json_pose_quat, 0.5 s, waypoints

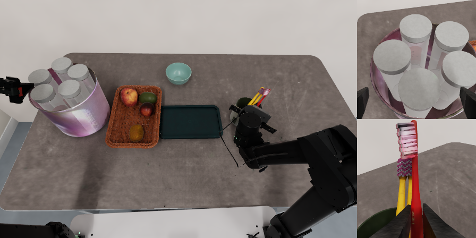R 414 -320 127, 83 -53 -16, -55 -82 -15, 10. L 380 422 307, 74 -19 -64, -24 -97 2, 87. Camera 12 8 700, 53 -4 -85, -5 -100 2
{"right": {"position": [0.414, -0.320, 0.127], "rotation": [0.134, 0.713, -0.267, 0.635], "gripper": 0.010}, "left": {"position": [0.380, 0.422, 0.307], "rotation": [0.058, 0.899, -0.106, 0.421], "gripper": 0.087}}

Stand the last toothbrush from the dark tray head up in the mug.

{"right": {"position": [0.410, -0.318, 0.121], "rotation": [0.136, 0.709, -0.271, 0.637], "gripper": 0.028}, "left": {"rotation": [0.058, 0.899, -0.105, 0.421], "gripper": 0.088}}
